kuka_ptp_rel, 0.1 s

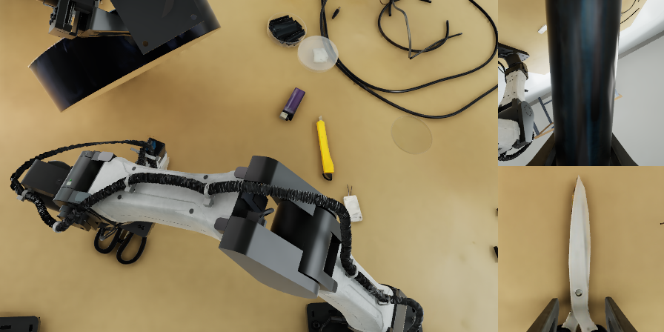R joints 68 133 102 -61 19 94, 211 70 15, 29 -16 -94, -43 -90 2, 43. L joints -24 100 116 -66 54 -105, 306 24 383, 1 -89 -45, 86 -22 46, 40. Camera -8 -16 712, 39 -15 -91, -5 -99 14

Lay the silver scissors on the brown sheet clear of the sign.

R: PTP_REL {A1 0.02, A2 -0.16, A3 0.09, A4 -0.38, A5 0.02, A6 -0.02}
R: GRIP(38.9)
L: PTP_REL {A1 -0.06, A2 0.02, A3 0.01, A4 0.07, A5 -0.04, A6 -0.07}
L: GRIP(0.0)
